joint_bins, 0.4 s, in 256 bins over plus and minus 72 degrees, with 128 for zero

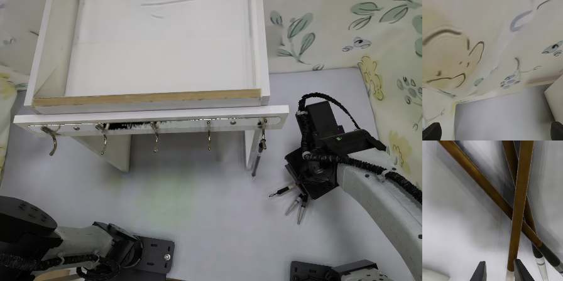R joints 21 83 46 -49 -4 74, 215 -130 42, 4 10 -99, -79 -61 -9, 25. L joints 65 91 96 -61 49 49, 269 508 315, 84 2 -55, 1 -100 -3, 94. Camera 53 -1 721, 31 11 -94, 15 -99 -7

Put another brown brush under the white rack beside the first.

128 128 128 129 128 128 70 128 128 128 128 128 128 255
